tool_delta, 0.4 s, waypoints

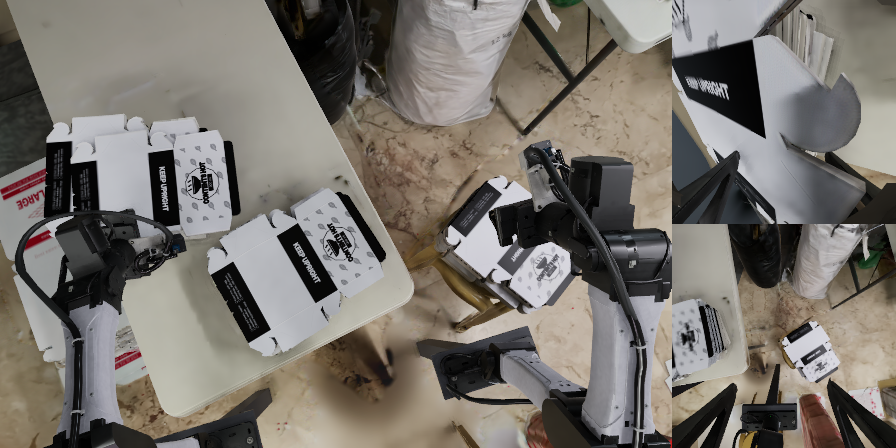R 296 721 191, -12 88 46, 96 -1 27, 92. L -410 894 184, -11 83 55, 8 56 -82, 90. Camera 1028, -1 97 22, 100 1 0

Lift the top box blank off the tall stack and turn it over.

R500500500 L500504507497500500487
